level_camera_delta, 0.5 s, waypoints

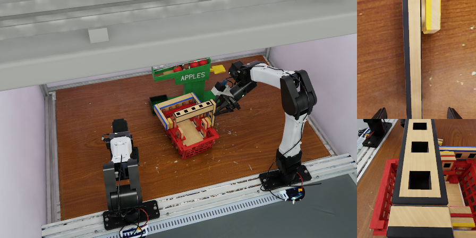R 157 994 950, -77 51 -38, -44 2 90, 31. L -189 1115 774, -4 95 30, 99 -1 14, 57. Camera 1164, 1 74 67, 100 -1 0

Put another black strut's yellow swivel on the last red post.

R501500500500500500469 L498522488494499500499
